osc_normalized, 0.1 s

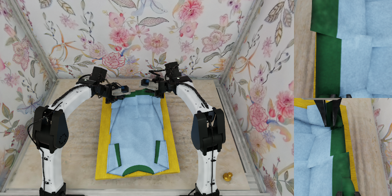R 489 -64 197, 33 75 -58, 89 -4 46, 12. L 484 68 147, 32 -64 -70, -92 -4 -38, 11. Camera -133 -64 877, 64 0 -77, 0 -100 0

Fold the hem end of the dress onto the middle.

[-0.039, -0.003, 0.016, -0.003, -0.010, 0.006, 0.82, -0.036, 0.002, 0.013, 0.008, -0.009, -0.004, 0.83]
